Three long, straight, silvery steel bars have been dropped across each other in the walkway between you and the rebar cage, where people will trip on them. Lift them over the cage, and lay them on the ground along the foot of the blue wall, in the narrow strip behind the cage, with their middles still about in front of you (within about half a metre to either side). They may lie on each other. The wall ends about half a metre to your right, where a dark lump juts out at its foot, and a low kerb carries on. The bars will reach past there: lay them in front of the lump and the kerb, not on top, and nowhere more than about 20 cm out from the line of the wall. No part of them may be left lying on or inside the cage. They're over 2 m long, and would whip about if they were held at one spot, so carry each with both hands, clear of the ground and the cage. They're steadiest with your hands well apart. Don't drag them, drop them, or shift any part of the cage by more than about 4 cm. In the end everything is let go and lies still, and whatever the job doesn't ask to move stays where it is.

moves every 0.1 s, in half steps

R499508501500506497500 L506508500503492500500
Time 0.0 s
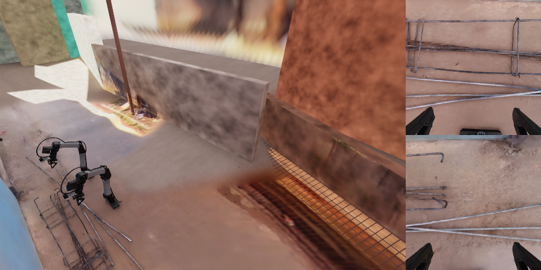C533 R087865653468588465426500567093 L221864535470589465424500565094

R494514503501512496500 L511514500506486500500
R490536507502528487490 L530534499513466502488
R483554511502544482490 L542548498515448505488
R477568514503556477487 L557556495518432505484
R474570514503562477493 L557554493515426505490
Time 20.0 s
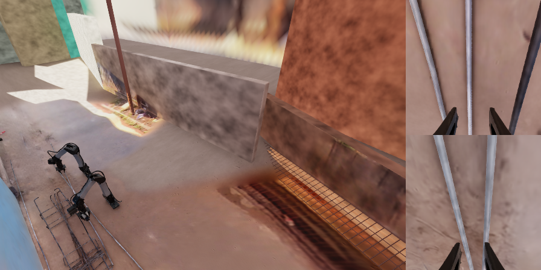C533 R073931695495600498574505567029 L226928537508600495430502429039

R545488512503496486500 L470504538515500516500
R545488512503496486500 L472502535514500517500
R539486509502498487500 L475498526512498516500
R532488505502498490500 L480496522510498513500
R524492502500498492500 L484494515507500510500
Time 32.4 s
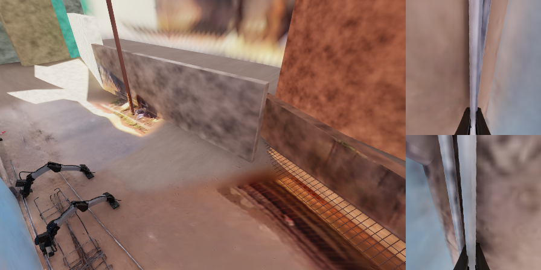C533 R017939605466585459559553561008 L172938460464585461445447435009

R487508496 L497518494
R489508497 L497518497
R490508498 L500518497
R493508498 L501516499
R493508498 L501518499
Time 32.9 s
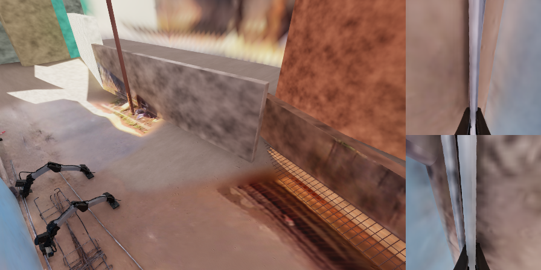C533 R016939604466584459559554561008 L171938459463584460446446436009

R493508498 L501516501
R496502501 L501506501
R497496503 L501496501
R497494503501498501514 L501494501500500497514
R499492501501498501505 L503492503501500496505
R499488501501498501508 L506488503501500496508
R504490504 L504476504
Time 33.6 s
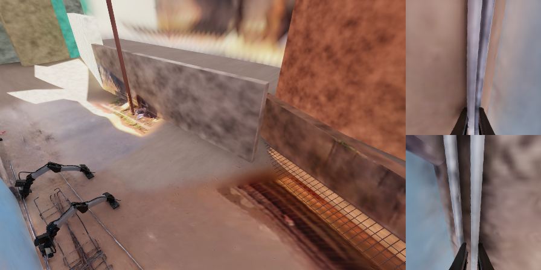C533 R015939603464583458555555562016 L171940458464584460444446437016

R506488506500504497509 L504470507501498501509
R507488507501504496507 L505470509501498501507
R514474512501504496500 L508458514
R518462519501506496500 L514446520503500500500
R532422533499506499500 L526404536499504501500
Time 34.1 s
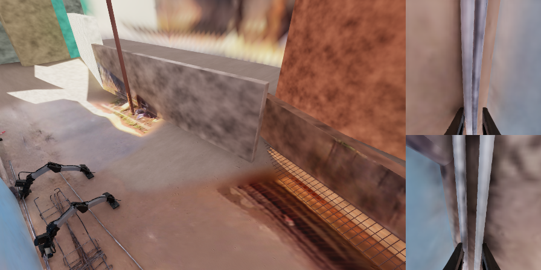C533 R015938603464583457554556562023 L171939458463584459444445438024

R544380546496506501500 L537364547496506504500
R557348559493506504500 L550330558491504508500
R553316560486506511500 L553302549483502517500
R565328565490506510500 L574322554486498514500
R581356567494504506500 L589350558491498511500
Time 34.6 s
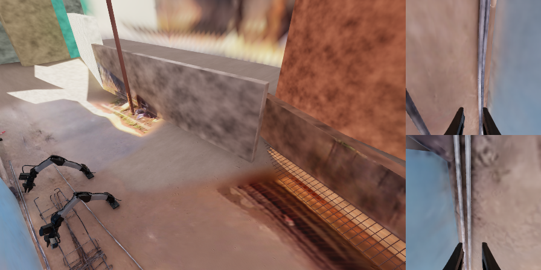C533 R027921614463583458555556562023 L183921470465585460441447439024

R601402567501502496507 L605394569500498506507
R615436570507502490507 L612426576506498500507
R622454572512502486508 L614444584510498496508
R626460576513502485505 L614448587513498496505
R627458575516502485506 L614448593514498495506
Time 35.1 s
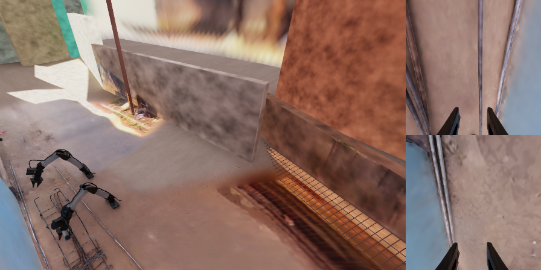C533 R046915626470588463558548565035 L206915483472589465440455434035

R630462575516502485500 L617452596516498493500
R631466579519502485500 L618458600519498490500
R634472582522502482500 L617462604520500489500
R636476586523504481500 L615468608521500488500
R635478589523504481500 L617470613521500488500
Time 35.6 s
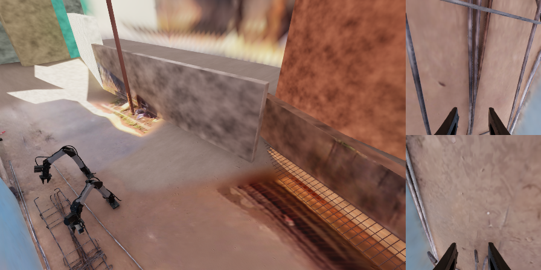C533 R067913638479594472560535572037 L230913497481595475438468428038

R638484595526504478500 L617474615524500488505
R638486597526506478500 L617474615523500486505
R637496599527506476500 L617486615524500485500
R638506600529508475500 L614496618527500482500
R627534594530508474500 L600524609527500482500
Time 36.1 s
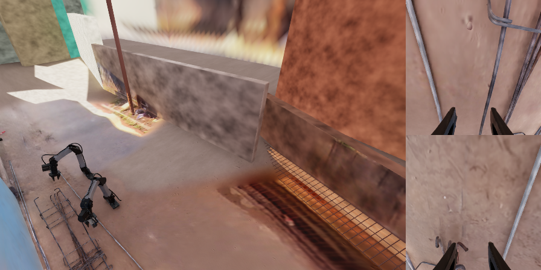C533 R089915651490598484561519577037 L253915513491599489438485423042

R614558587532510475500 L589548601526500481500
R588570571526510481500 L559560579522500485500
R564568555522512485500 L540558553513500488500
R535542536511512495500 L524534525503500492500
R519526523507510499500 L517524514500498494500
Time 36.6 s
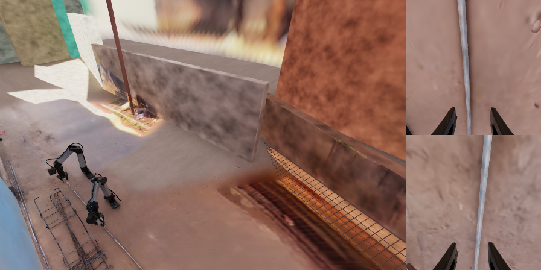C533 R101929660502600497562501579037 L263928524499600503435501424042

R515510519506510500500 L513506510
R515502519506510500500 L507496510
R517496517507510499500 L504490513
R519494520507510499500 L502488517
R521494522507510496500 L502488520
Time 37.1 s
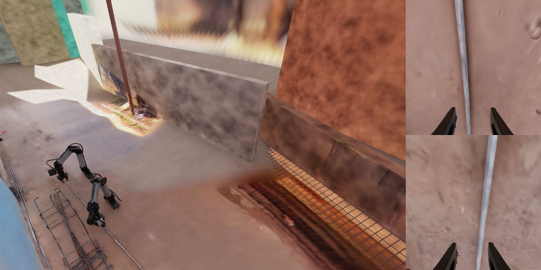C533 R101930659501600497562502578037 L264930523500600501435501424042

R519492523506510497500 L502488520
R518492522506508497500 L501488518
R517490517506506497500 L501486513
R511492512 L500486508
R507496507 L500490506
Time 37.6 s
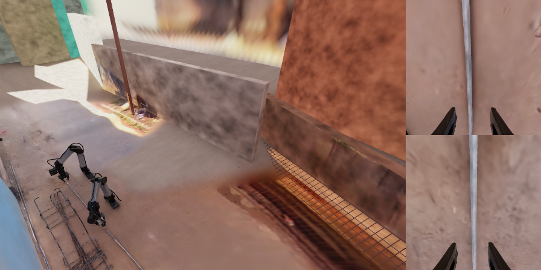C533 R103930662502600500565499576037 L265929525500600501436501423042

R503498503 L500496503
hold
hold
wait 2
R499518496 L501518501
R499534496499496501500 L503538503500502500500
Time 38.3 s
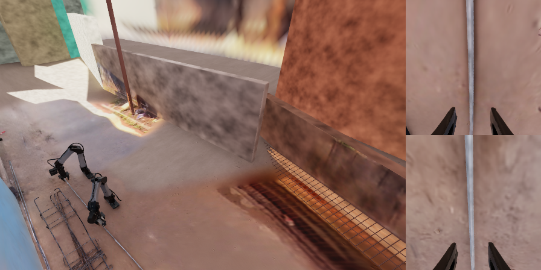C533 R104930663503600500565498576037 L265929526500600502437502422042

R497548494 L503554503
R493552490 L501556496
R490548487 L500552489
R488538487 L502544487
R488532487 L500538489
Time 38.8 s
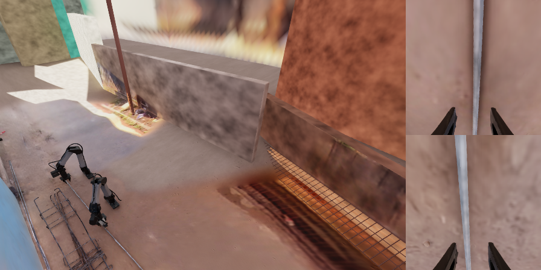C533 R105938663503600501565498576037 L265937528500600503437503422042

R489528488 L500534489
R492530491 L500534492
R493528493 L500534494
R493528493 L499534496
R493528493 L500534497
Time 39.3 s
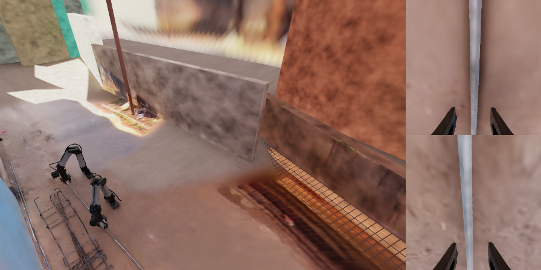C533 R104941663502600500565499576037 L265941527500600502437502422042

R494524494 L500530497
R494518494 L500524497
R494512494 L500518497
R496512496 L500516497
R497512497 L500516500
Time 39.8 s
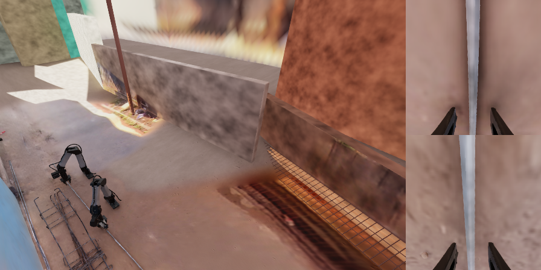C533 R104943662502600499565499576037 L265943526500600501437501422042

R497512497 L500514500
R497510497 L499508501
R497504497 L499508501
R499502499 L500508500
L500508500
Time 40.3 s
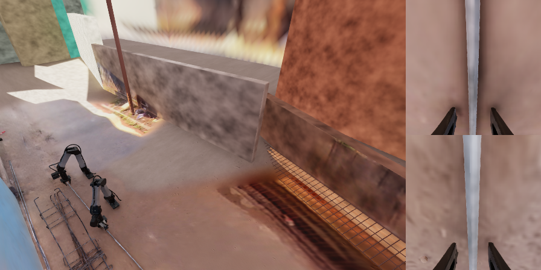C533 R103944662502600500565499576037 L265943526500600502437502422042

L499508501
L499508501
L499508501
R501500501500500500462 L500508500500502500460
R501500501500500500462 L500508500500502500460
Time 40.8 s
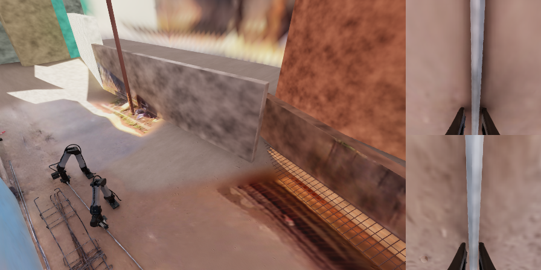C533 R104944662502600500565499576012 L266943527502600502437503422015

R501500501500500500484 L497508497499502501479
R499500499499500501493 L494508497499502501493
R499500499500498500493 L494508497499502501493
R499500499500498500493 L494508497499502501493
R499486499 L494492497
R497470497 L494476497
R496428496497498503493 L494432494496502504493
R493384493493498504493 L492386491493502507493
R489348488484500512493 L486344483483502514493
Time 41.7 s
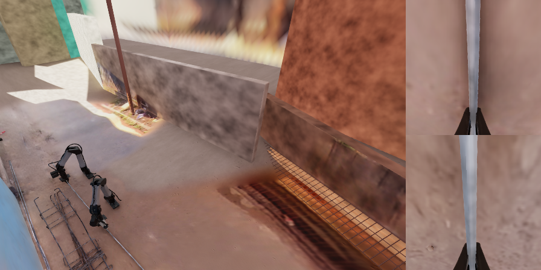C533 R103936662500600500565500576008 L265938527499600503437502422009

R486336483477498517493 L481316477473502518493
R495384491481498510493 L490358484477502511493
R490390490480498511493 L485366487477502514493
R482386490478498515493 L476366484474502516493
R455374468471498522493 L447356459466502522493
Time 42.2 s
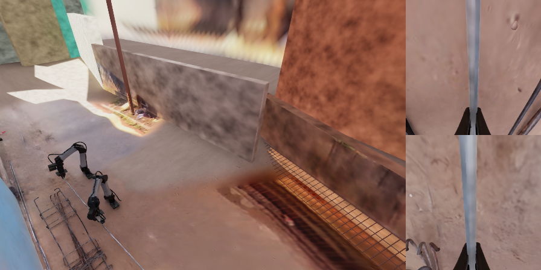C533 R100915659491599489564514575008 L262917524491599494438489423009

R429370449463498528493 L419350439457502530493
R443408458470498521493 L435386446463502522493
R440438458476498518493 L433414445467502518493
R437456452477498517493 L432430444469500516493
R422456439474498519493 L422428431466500519493
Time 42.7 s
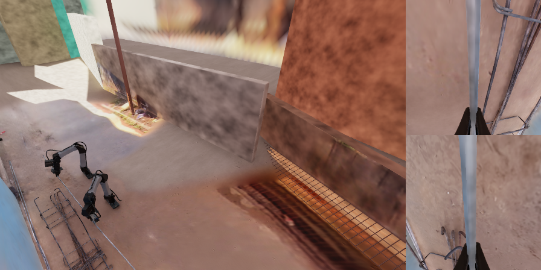C533 R090905653482596478563528573008 L251906517482597483439475425009

R435454446476500518493 L431430434467500518493
R432452444474500519493 L425434428467500521493
R426454441473500521493 L419436425467500521493
R415456432471500522493 L407436418463502522493
R426456441473500521493 L424436426466500519493
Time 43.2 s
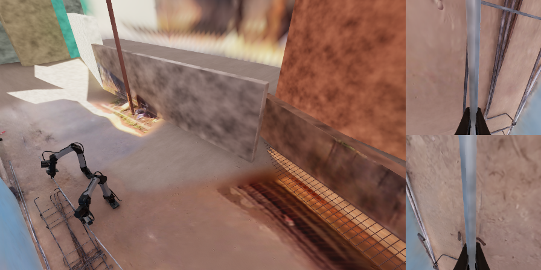C533 R079905647477593473562536570008 L240906509477595478440468427009

R425452436473500521493 L424432426466500522493
R421450435471500522493 L418428421463500522493
R409448426470500523493 L404428412461500523493
R423450438471500522493 L418428423463500522493
R422446436471500522493 L418424421463500522493
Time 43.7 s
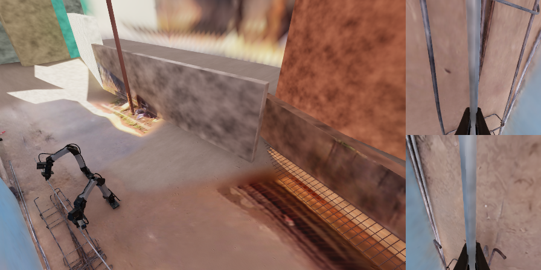C533 R069906640473591468560542568008 L228908502472592473441461429009

R419444433470500523493 L415422418463500522493
R407444426468500525493 L404420409460500525493
R423444435471500522493 L418420421463500522493
R422442433470500523493 L419418422463500522493
R418438432470500523493 L415412418461500523493
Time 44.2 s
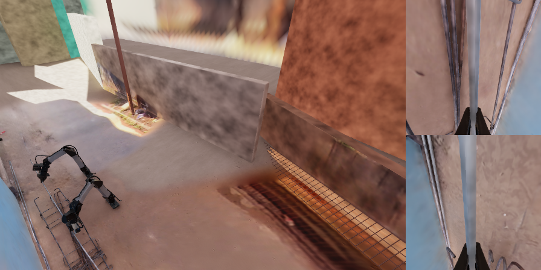C533 R059907632469588463558548565008 L218909494468589468443455431009

R405438425467500526493 L401410409460500525493
R419436433470500523493 L417412419461500523493
R419436436470500523493 L415410421461500523493
R415432432468500525493 L414406419460498525493
R404432423467500526493 L400404408458498526493
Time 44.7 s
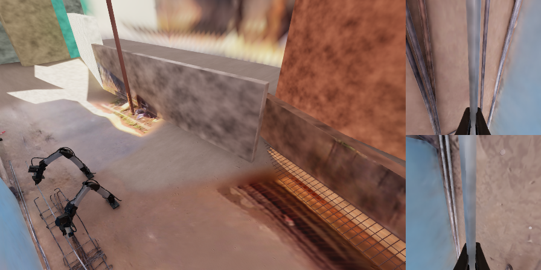C533 R048908625464584459556554563008 L206911485464586464445449434009

R421432435468500525493 L418402421460500525493
R442430451471500522493 L438400438463500522493
R439428448471500522493 L436398437463498522493
R421426435468500525493 L417394422460500525493
R426426438470500523493 L422396425461498523493
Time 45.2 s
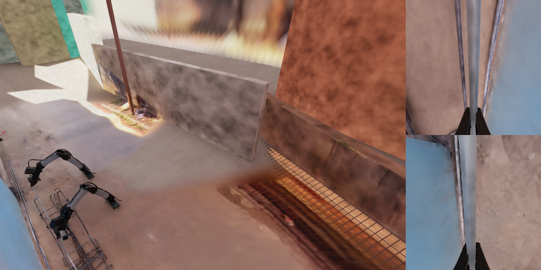C533 R039909619461581456554559560008 L196912478460583461446444437009

R421428435468500525493 L417400422460500525493
R439426451471500522493 L438398438464498523493
R425428439470500523493 L422396428461498523493
R416430433468500525493 L411400419460498525493
R426430441470500523493 L422396428461498523493
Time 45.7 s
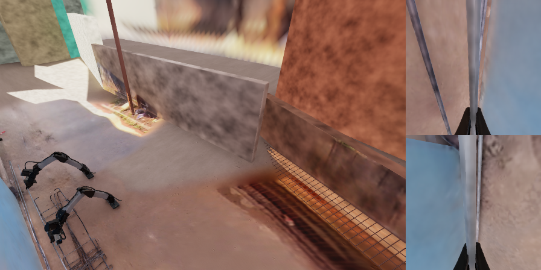C533 R030911612458578453553563558008 L187914471457580458448440439009

R422432439470500523493 L419400425461498523493
R440426452471500522493 L439394439463498522493
R430434442471500522493 L428402431463498522493
R426450441473500521493 L422416428464498521493
R415464432473500521493 L411428419464498521493
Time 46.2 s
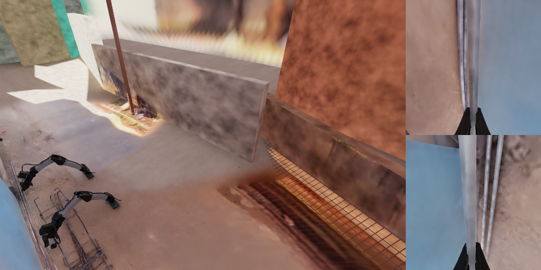C533 R021915606456575451551566555008 L177918464455578456450437441009

R432458446476500518493 L431422434467498518493
R453474459480500514493 L453438448473498512493
R465482470484500510493 L467446460476498509493
R467494468486500508493 L467458460477498508493
R465482470484500510493 L470446460476498509493
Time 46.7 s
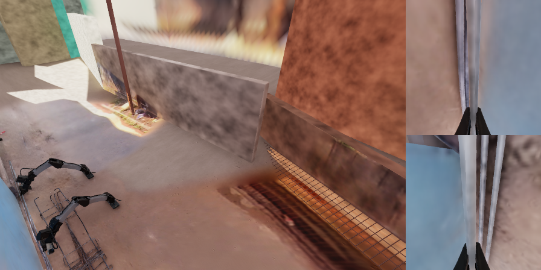C533 R017927604458578454553563557008 L173930462457580458448440439009

R469490474487500507493 L472458463480498508493
R472494477490500504493 L477464464483498505493
R472498477491500503493 L477466464484498504493
R475488477491500505493 L477460464483498505493
R481486483493500504493 L479470470487500504493
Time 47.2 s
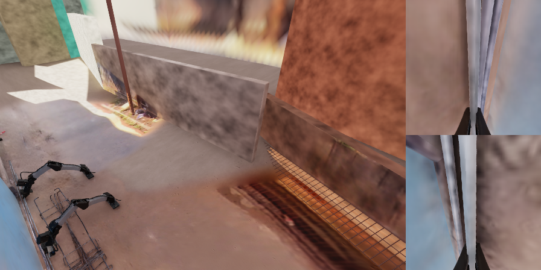C533 R017938604462582457556557559008 L173938462461584461445445437009

R483480486496500504493 L481476474487500504493
R485488487497500503493 L481484477490500504493
R485496490499500501493 L483492480491500503493
R487500493 L486498483494500500493
R490504496500500500493 L488504487
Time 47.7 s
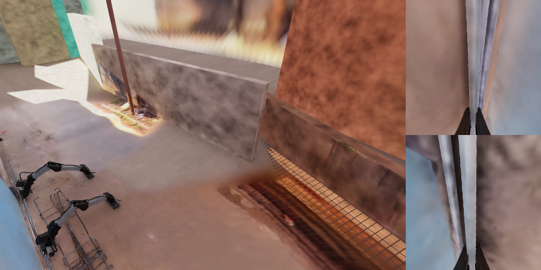C533 R017939603463583457557556560008 L172938460461584462444446437009

R492510497501500499493 L489510488496500499493
R493516498 L492516491
R493522498504500499493 L495522491497500497493
R494526500 L496528493499500496493
R494526500 L495526491
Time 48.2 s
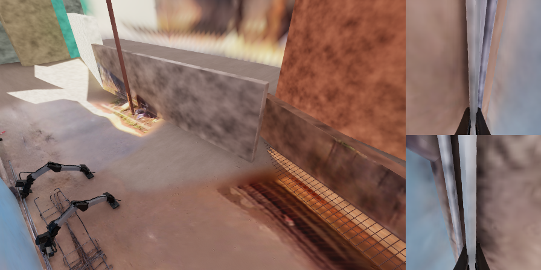C533 R017939603464583458558555560008 L172938460462584462444446437009

R494526500 L493526493
R494526500 L496526496
R494526500 L497526497
R494526500 L499528496
R494526500 L497528497
R494526500 L497528497
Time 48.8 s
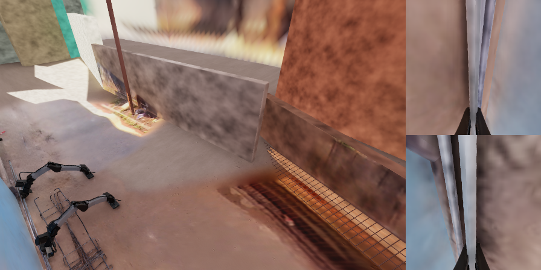C533 R016939603464583458558555560008 L171938460461584462444446437009

R494526500 L497528497
R494526500 L500526494
R494510500 L501512496
R494496500 L501496496
R494496500 L500496497
R494498500 L500496497
R494494500501500501514 L500494497499498496514
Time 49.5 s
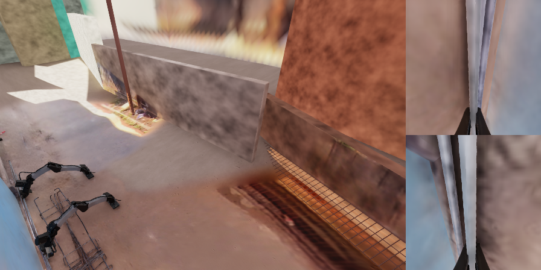C533 R016939603465584459558554561009 L171938460462584462444446437009

R494492500501500501505 L501490496497498497505
R494488500501500501508 L501488496497498497508
R496486499 L500474497
R494482497496502501509 L497474500497500500509
R493482496496502501507 L496472499497500500507
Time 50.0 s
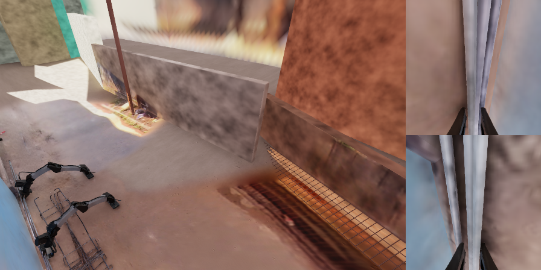C533 R016938603465585460557553562022 L172939459464585462444447437022

R497470500 L501458504
R503460506 L503448509496502501500
R514422517493502504500 L515410522493502504500
R526386530490500507500 L523370533489504505500
R536350543486500511500 L533334546486502508500
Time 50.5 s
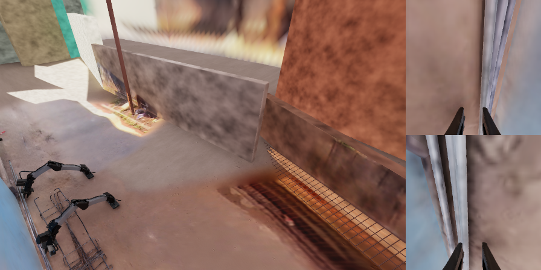C533 R022936607468587462558550564024 L175936465466587465442451435024

R530318540478500518500 L533304537477502517500
R530320549478500518500 L546310545477502517500
R538340560481502515500 L557330553480500514500
R552380572490500507500 L569368569490500507500
R566410578496500499500 L575396581497500503500
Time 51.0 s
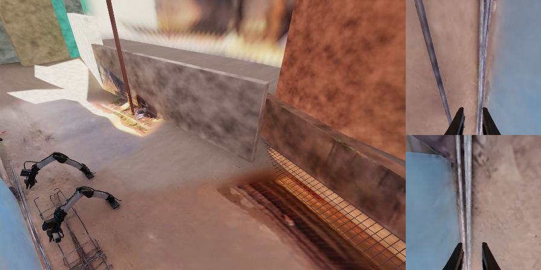C533 R031914619463584459556555562024 L187914477465584460443446437024

R561430569499498496500 L565418576500502500500
R557442562500498494500 L561430572501502499500
R543450545 L541440555
R533458532 L530450543500502503500
R521460519494500500500 L515454527
